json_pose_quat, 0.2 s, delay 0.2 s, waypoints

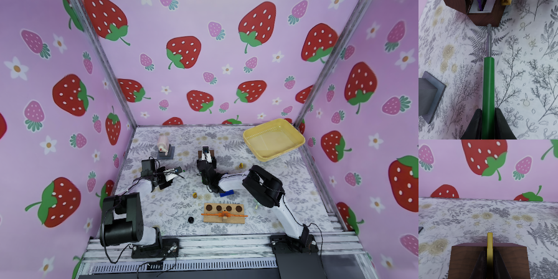R 437 76 109, 98 3 -17, 3 -100 1, 6. L 330 262 62, 55 -42 -73, -83 -36 -42, 13. Camera -128 76 911, 64 -2 -77, -3 -100 0
{"right": {"position": [0.437, 0.076, 0.109], "rotation": [0.006, -0.765, -0.016, -0.644], "gripper": 0.006}, "left": {"position": [0.330, 0.262, 0.062], "rotation": [0.000, 0.738, -0.564, 0.369], "gripper": 0.013}}

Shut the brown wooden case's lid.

{"right": {"rotation": [0.010, -0.767, -0.015, -0.642], "gripper": 0.007}, "left": {"position": [0.329, 0.262, 0.062], "rotation": [0.001, 0.737, -0.567, 0.369], "gripper": 0.000}}
